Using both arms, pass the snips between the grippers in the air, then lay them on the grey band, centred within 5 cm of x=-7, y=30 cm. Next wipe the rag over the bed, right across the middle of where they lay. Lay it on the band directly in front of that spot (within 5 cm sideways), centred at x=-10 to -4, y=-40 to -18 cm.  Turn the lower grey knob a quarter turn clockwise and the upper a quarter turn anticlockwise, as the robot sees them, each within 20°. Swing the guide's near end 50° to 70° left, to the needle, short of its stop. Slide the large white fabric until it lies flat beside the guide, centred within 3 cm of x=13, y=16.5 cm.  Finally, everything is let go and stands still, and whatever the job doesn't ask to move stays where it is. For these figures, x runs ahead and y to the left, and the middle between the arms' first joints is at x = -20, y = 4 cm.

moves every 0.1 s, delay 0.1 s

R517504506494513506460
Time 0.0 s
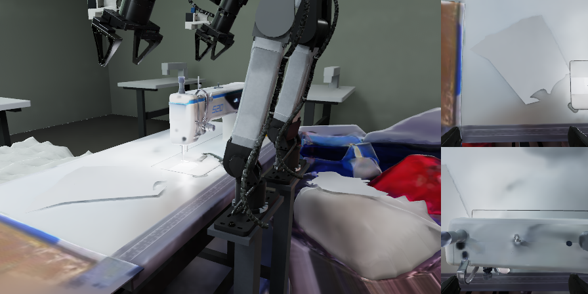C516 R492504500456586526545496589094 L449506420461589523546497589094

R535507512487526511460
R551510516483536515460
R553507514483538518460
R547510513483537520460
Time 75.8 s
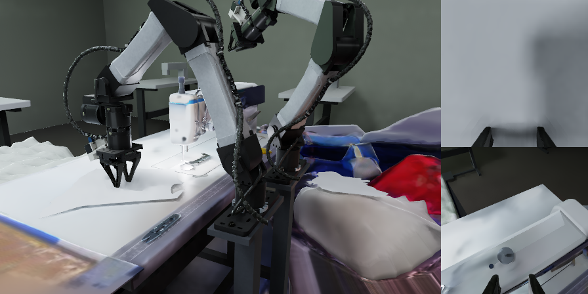C516 R513496521454548575585498553026 L440581439501600500546499589040

L542519487491499482500
L545518486491499482500
L546518484492499483500
L546518484492499483500
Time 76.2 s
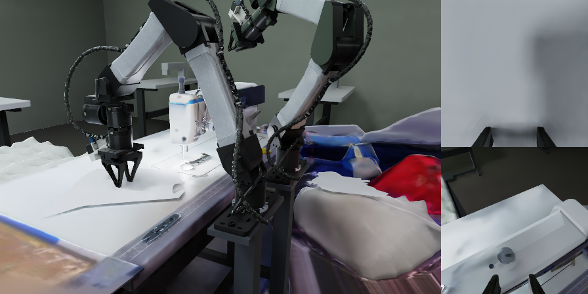C516 R513496521454548575585498553026 L441581439502600499545500589040

L546518484492499483500
L544518483492499483500
L545517483492499483500
L547517482492499483500
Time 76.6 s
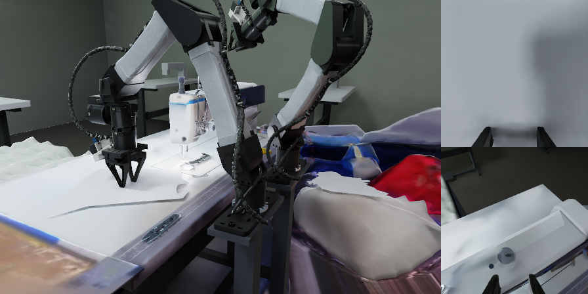C516 R513496521454548575585498553026 L444581439502600499545500589040

L545517482492499483500
L542517483492499483500
L539517484492499483500
L538517484492499483500
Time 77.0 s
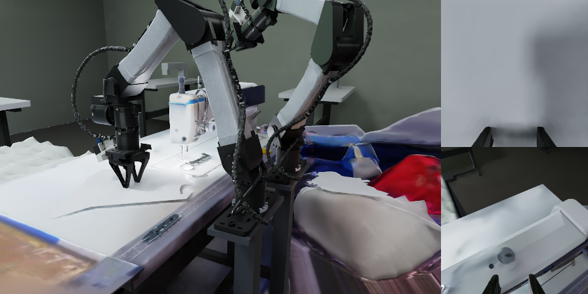C516 R513496521454548575585498553026 L446581438502600499545500589040

L538517484492499483500
L538517484492499483500
L537517484492499483500
L537517484492499483500
L538517484492499483500
L528517488494499487500
L520517491495499489500
L515517493496499492500
L514517494496499492500
L510517495497499493500
L506517497498499495500
L503517498499499496500
L501517500499499497500
L500517500499499498500
L497517502500500498500
L495517503500500499500
L494517503
L495517503
L495517503
L495517503
L495517503
L495517503
L495517503
L495517503
L495517503
L493517503
L491517503
L491517503
L491517503
L491517503
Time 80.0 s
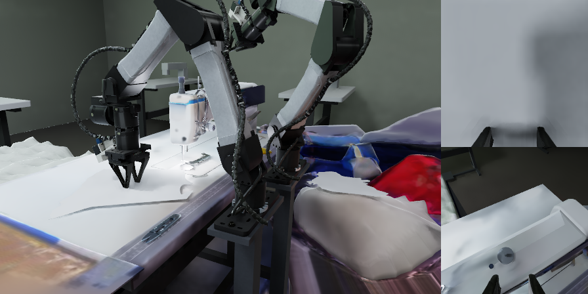C516 R513496521454548575585498553026 L446581438503600498546500589040

L491517503
L491517503
L491517503
L491517503
L491517503
L496510502
L501503500
L501495500
L500487500
L501464500
L500440500501500501500
L504420496504500509500
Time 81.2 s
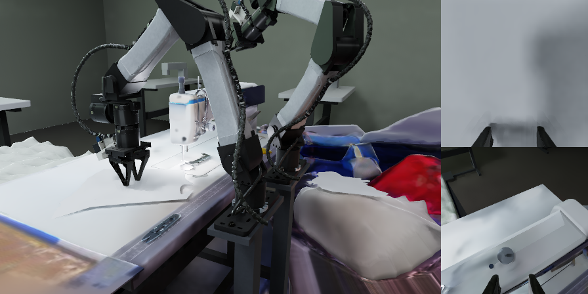C516 R513496521454548575585498553026 L446577438503600499546499589040

L511412491508500515500
L522414483510499520500
L525419480511499523500
L525425478511499524500
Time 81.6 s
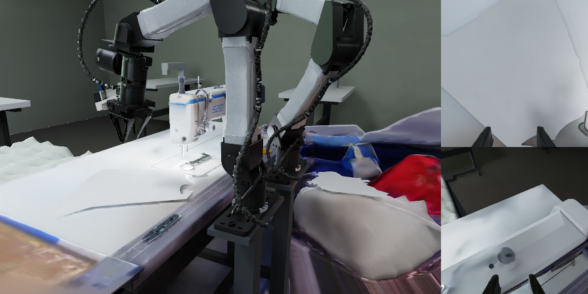C516 R513496521454548575585498553026 L447548437481598511546498589040

L522427479512499524500
L512453486507499516500
L505480492503499507500
L499500498
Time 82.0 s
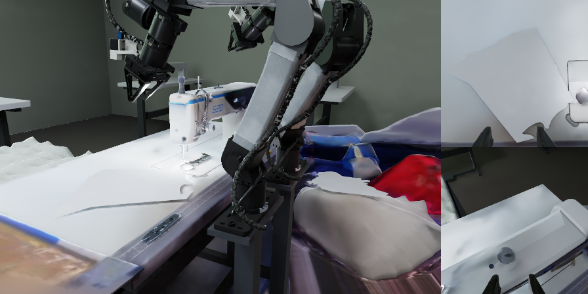C516 R513496521454548575585498553026 L454525432457587524546498589040

L497505499
L497504499
L497503499
L497502499
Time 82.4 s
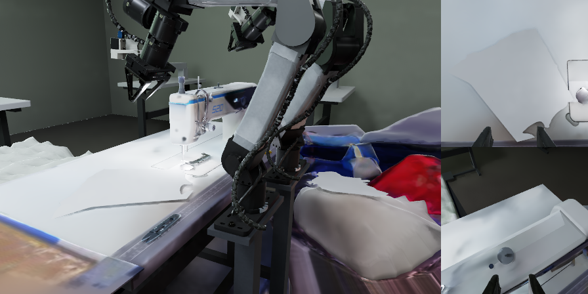C516 R513496521454548575585498553026 L454526431458587524546498589040

L498501499
hold
hold
hold
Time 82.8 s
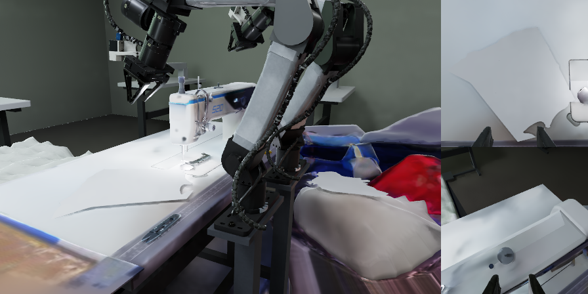C516 R513496521454548575585498553026 L454526431458588523546499589040

hold
L494522504497500493500
L488544508493500486500
L483564512490500480500
L482571513490500479500
L483569514490500480500
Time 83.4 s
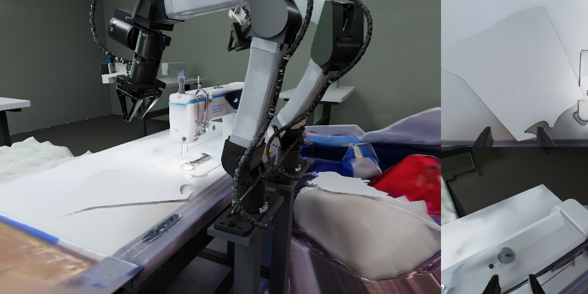C516 R513496521454548575585498553026 L450541433474595515545499589040

L482566514491500481500
L483562514492500484500
L482556515493499487500
L487546512496499493500
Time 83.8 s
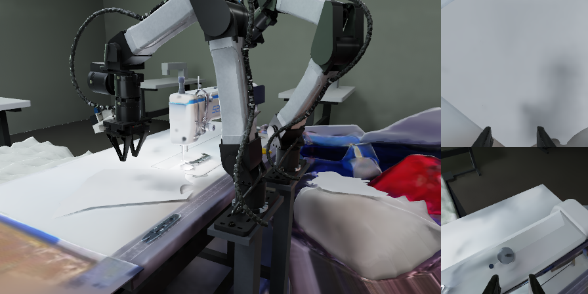C516 R513496521454548575585498553026 L446565436498600502545499589040

L491539509498499497500
L496532506
L499532504
L503533502
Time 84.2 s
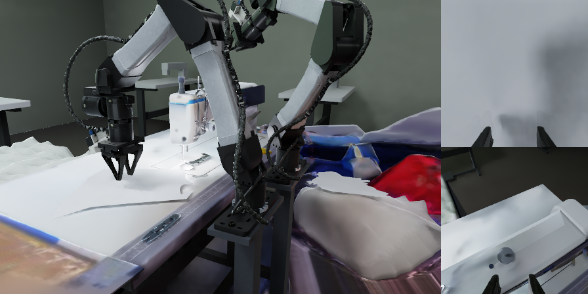C516 R513496521454548575585498553026 L442577438501600500545499589040

L504533502
L503523502
L505520501
L505520501
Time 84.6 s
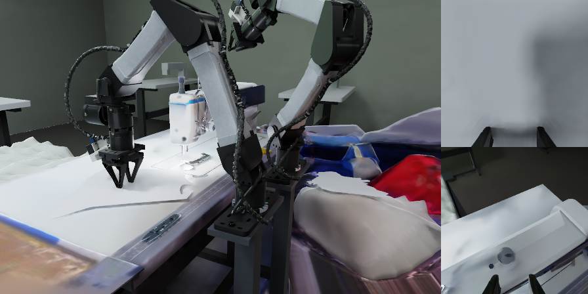C516 R513496521454548575585498553026 L442581438501600500545499589040

L505520501
L505520501
L505520501
L505520501
L505520501
L501520503
L498520505
L496520506
L493520507
L491520508
L488520510
L488520510
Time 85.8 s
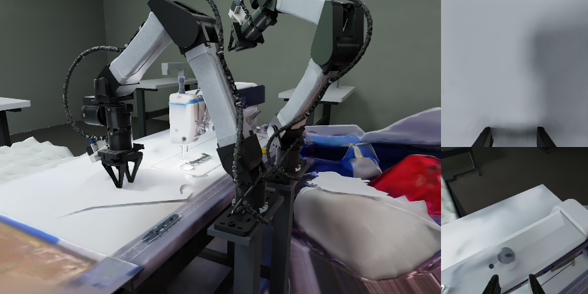C516 R513496521454548575585498553026 L442581438504600499545499589040

L488520510
L489520509502500503500
L489520509502500503500
L489520509502500503500
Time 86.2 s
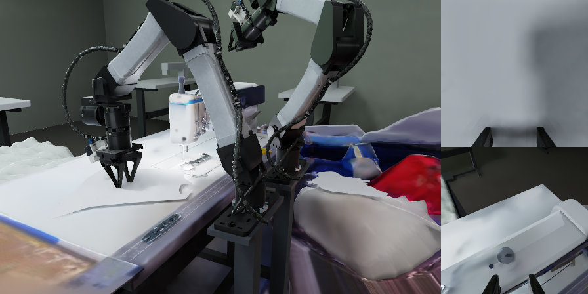C516 R513496521454548575585498553026 L441581438506600498545499589040

L490520509502500503500
L490520510502500503500
L490520509502500503500
L489520509502499503500
L487520511502500503500
L485520514502500503500
L484520516502500503500
L483520515502500503500
L487520514502500503500
L489520512501499503500
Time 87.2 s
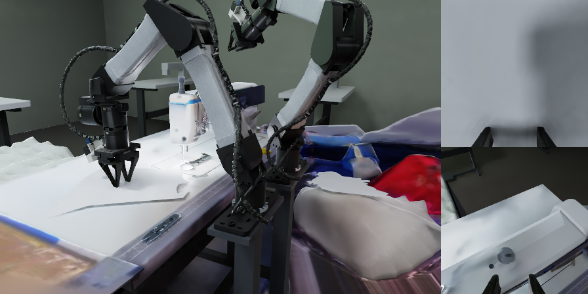C516 R513496521454548575585498553026 L439581439506600498545499589040

L491520511501499503500
L491520511501500503500
L491520511501500503500
L491520511501500503500
L491520511502499503500
L491520511502499503500
L496512506501500501500
L500503500500500500500
L500495501
L501487501
L501468503
L500449503
L507432499503500506500
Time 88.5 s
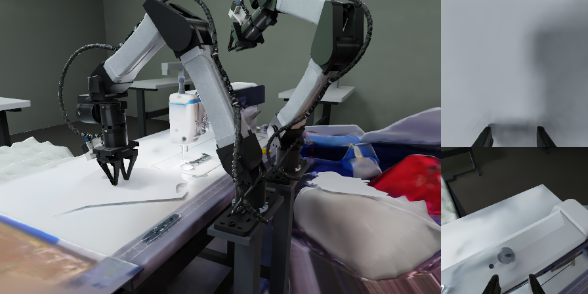C516 R513496521454548575585498553026 L438578440505600498545499589040

L516424494505500510500
L529424487507500514500
L535430484508500517500
L537437481509500518500
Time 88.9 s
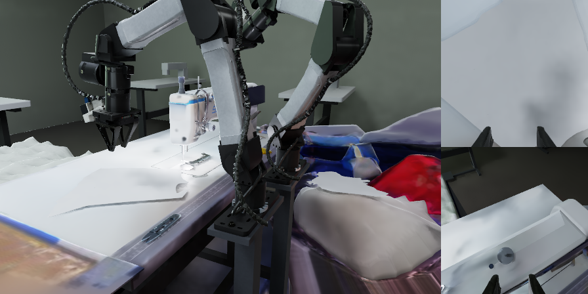C516 R513496521454548575585498553026 L440555439489599507545499589040

L534439483510500520500
L530440484511500522500
L528440484511500522500
L519461489507500515500
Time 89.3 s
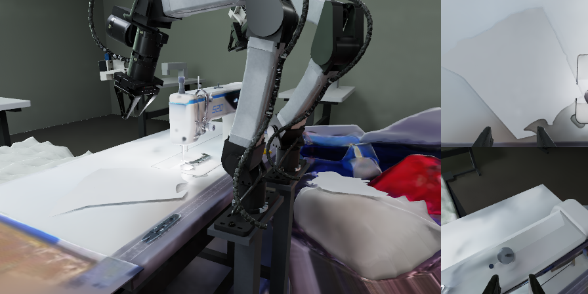C516 R513496521454548575585498553026 L450533433466592519546498589040

L510483494503500507500
L504502498
L502509500498500497500
L502506500
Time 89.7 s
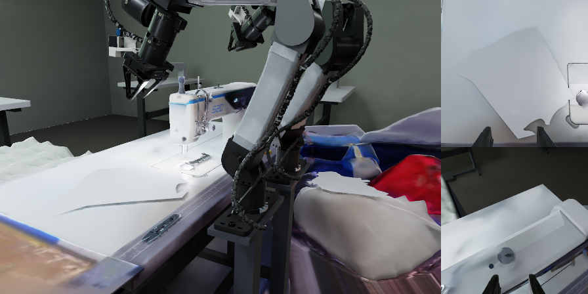C516 R513496521454548575585498553026 L453525431457587524546498589040

L502505500
L502504500
L501503500
hold
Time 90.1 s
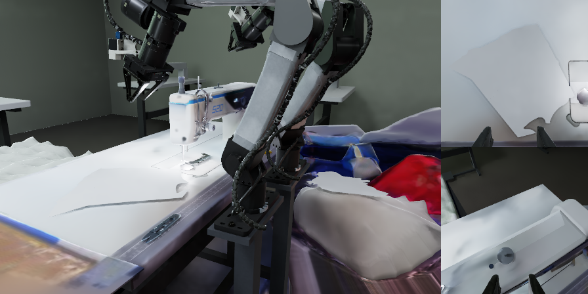C516 R513496521454548575585498553026 L454526431458588523546498589040

hold
hold
hold
hold
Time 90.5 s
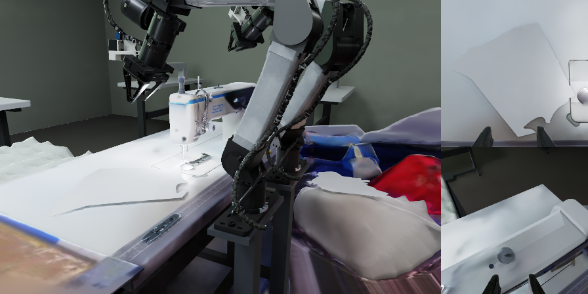C516 R513496521454548575585498553026 L454526431458588523546498589040

hold
hold
hold
hold
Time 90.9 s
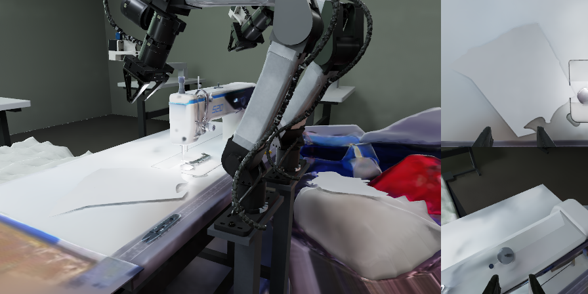C516 R513496521454548575585498553026 L454526431458588523546498589040

hold
hold
hold
hold
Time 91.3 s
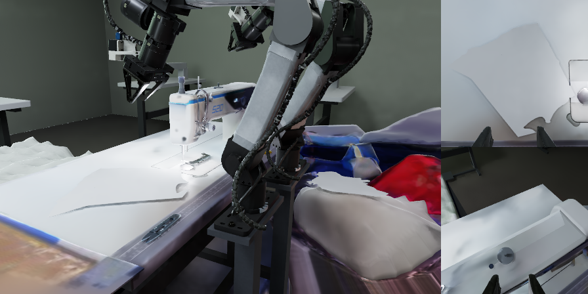C516 R513496521454548575585498553026 L454526431458588523546498589040

done
